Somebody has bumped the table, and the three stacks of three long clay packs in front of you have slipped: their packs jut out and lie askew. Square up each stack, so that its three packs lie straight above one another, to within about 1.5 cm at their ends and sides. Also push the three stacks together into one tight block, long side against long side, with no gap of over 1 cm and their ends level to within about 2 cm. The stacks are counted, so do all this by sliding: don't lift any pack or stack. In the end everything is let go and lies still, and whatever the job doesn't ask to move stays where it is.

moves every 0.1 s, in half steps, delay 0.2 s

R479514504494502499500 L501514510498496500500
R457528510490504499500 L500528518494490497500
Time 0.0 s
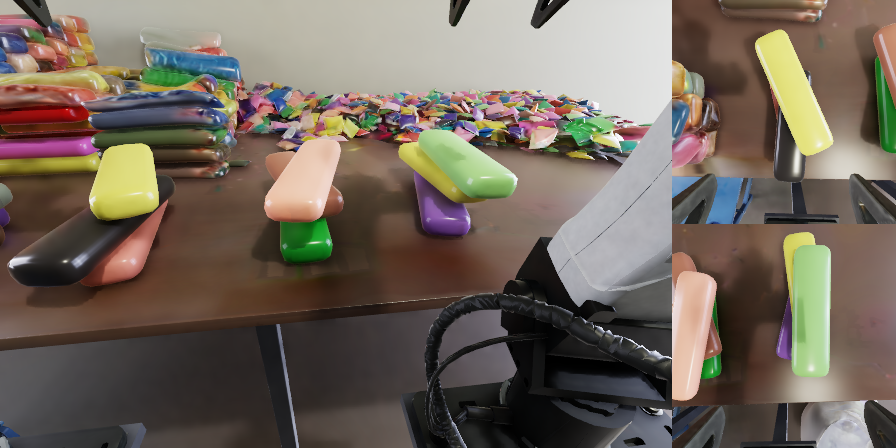C530 R544493352494589546600502508094 L416493340494588546599501510094

R436544514484508500500 L499544528492484497500
R434554519480514500500 L500552538490482497500
R441552524482518500500 L498552540490480497500
R441550526482522498500 L496550542492480497500
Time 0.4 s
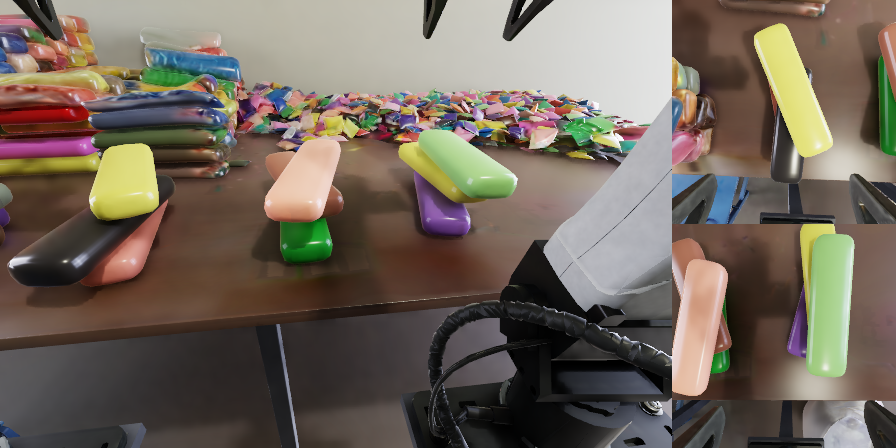C530 R535497352493591540599503512094 L416497342494590543599500513094

R441548524484522498500 L496550542494478497500
R439548522484522498500 L498550540494478497500
R439548522484522498500 L498550540492478499500
R437548522484522496500 L498552540492478499500
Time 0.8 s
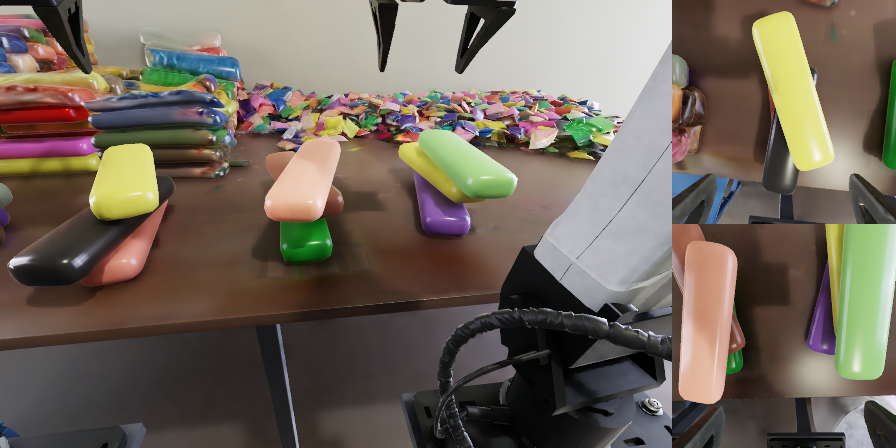C530 R524505355495595530600503507094 L416505347493593537598499521094

R437546524484520496500 L498552540492478499500
R435540526486518499500 L498554538492478499500
R433534527488520499500 L498554538492478499500
R433530525490518499500 L498554536490478499500
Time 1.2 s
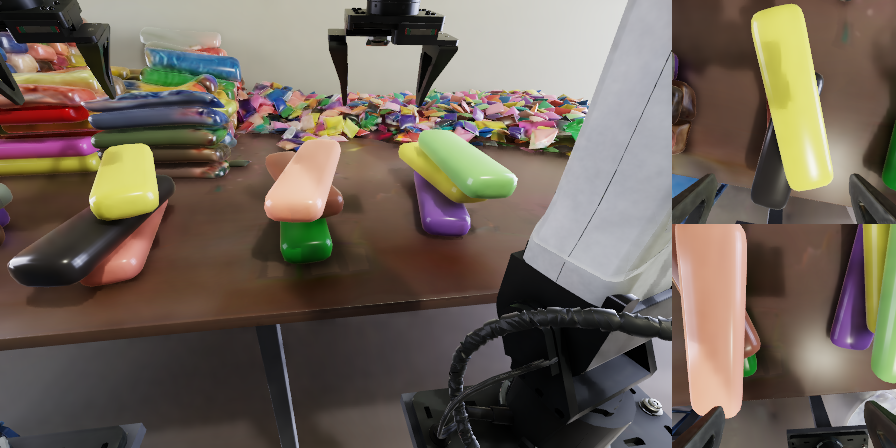C530 R513515357498598517600502502094 L417513353491595531595499530094

R431532523488518499500 L501554534490478499500
R438532518488516499500 L501550532490480499500
R446528515488516499500 L501542528494482499500
R455522507488512501500 L500532524496484500500
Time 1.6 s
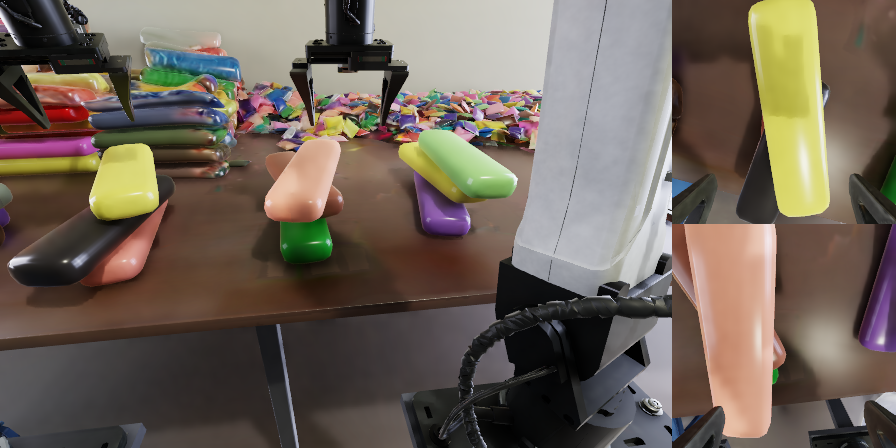C530 R502522361500599510600501496094 L417521358490596525592499539094

R466512503490510501500 L498522518498488500500
R470508499490508501500 L498520516496490502500
R472508495490508501500 L501518514496492502500
R475510491488506499500 L501516514496494502500
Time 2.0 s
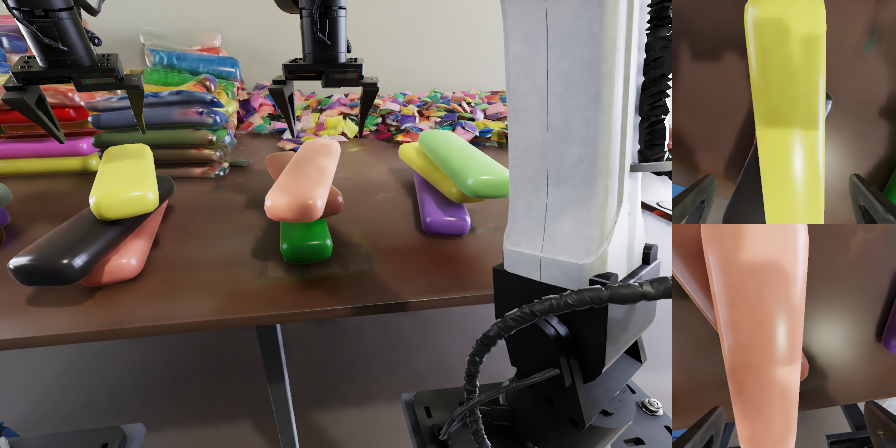C530 R495527364500600507600500492094 L417526361490597522589499545094

R479512488486506499500 L501512514498494502500
R481510486486506499500 L501508514500494502500
R484508484486506499500 L501508514500494502500
R486508482486504497500 L500508516498494502500
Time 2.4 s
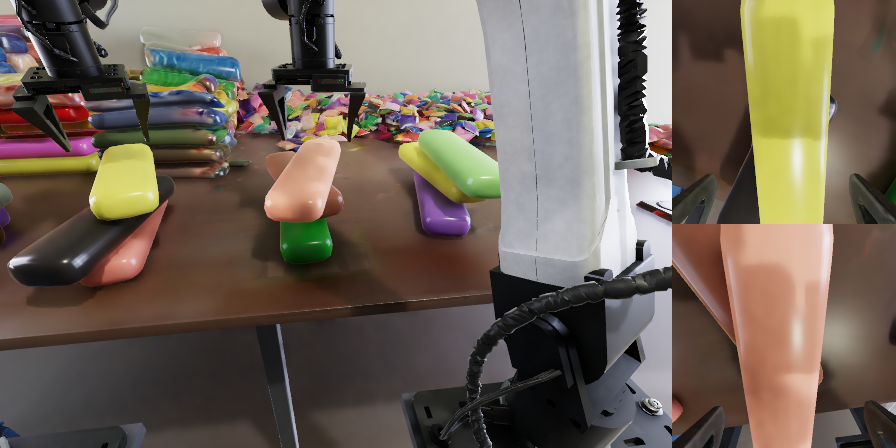C530 R492528366499600506600501490094 L417529362490598519588500547094

R488506483486504497500 L501508514
R492504481488504497500 L501504512
R496502479488504497500 L501498508
R500500480490502497500 L499496508
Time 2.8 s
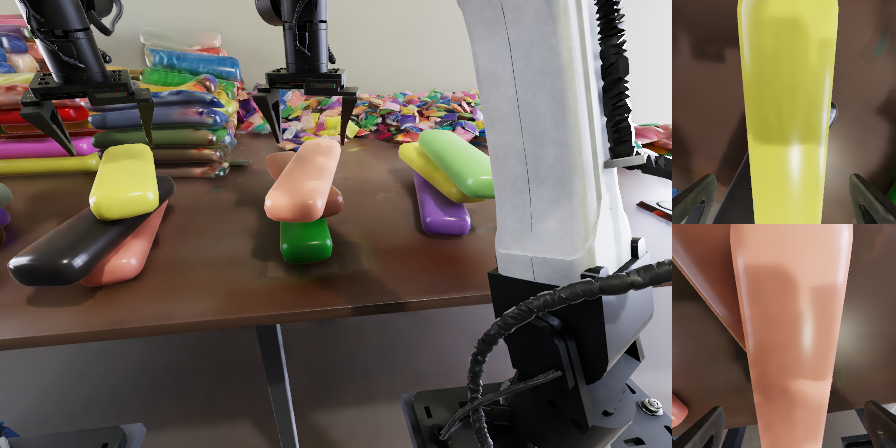C530 R489530366499600505599501489094 L417530363490598518587500549094

R500500480490502497500 L499496508
R500500480490502497500 L499496506
R500500480490502497500
R500500482490502497500
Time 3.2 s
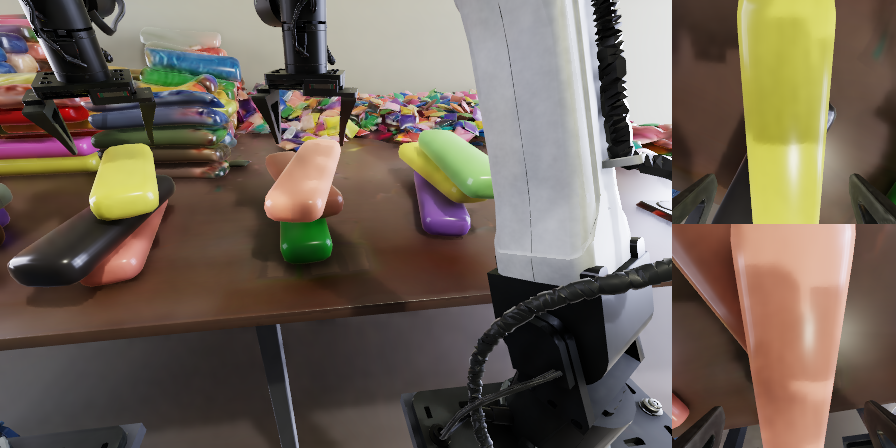C530 R489530366499600504599501488094 L417530364489598519587500549094

R499502488492500497500
R501502492
R502502496
hold
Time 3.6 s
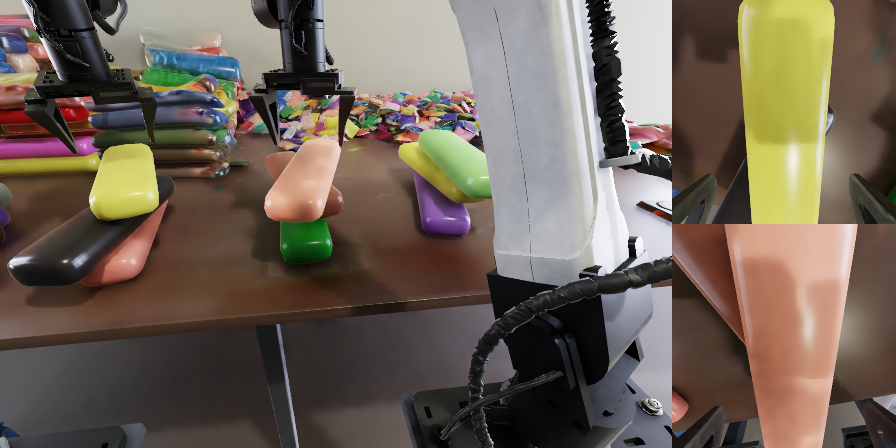C530 R489530364500600500599500488094 L417530364489598519587501550094

hold
L500502496
hold
R500528500 L502530498
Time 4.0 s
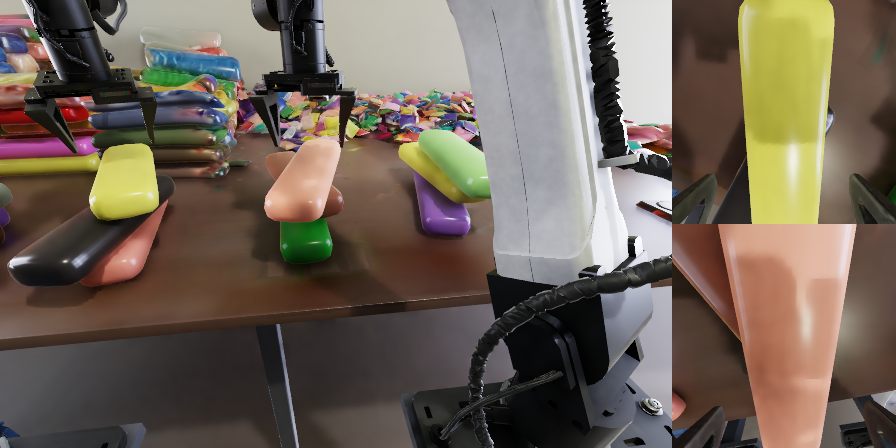C530 R489530364501600499599499488094 L417530364489598519587501550094

R498556498 L504558498
R500574498 L504576498
R495568506 L502578500
R488540515511502507500 L499552510506500501500
R488522517511502507500 L499536512508500501500
R488508515511500507500 L499520512506500501500
